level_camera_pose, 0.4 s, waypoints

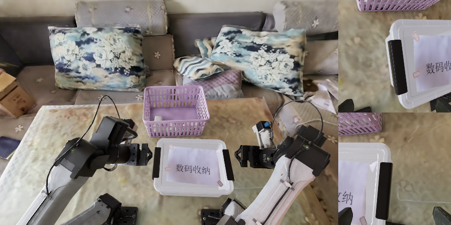R 285 574 264, -18 85 49, 98 18 4, 92. L -109 572 263, 40 84 36, 92 -37 -16, 92. Camera 819, 0 78 62, 100 0 0
R571643316482585549598518504092 L473643316540584536592463484092

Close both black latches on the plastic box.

R572641316486585550599515503092 L473642316541584536591463483092
